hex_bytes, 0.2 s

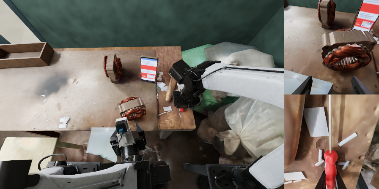R 161 555 212, 1 100 -2, 100 -1 0, 16. L -74 490 105, -19 45 88, 98 -2 22, 69. Camera 563, -3 90 44, 100 4 0

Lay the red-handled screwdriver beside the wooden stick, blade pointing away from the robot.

801805801800800800FFF7FE80480080F80C80B481
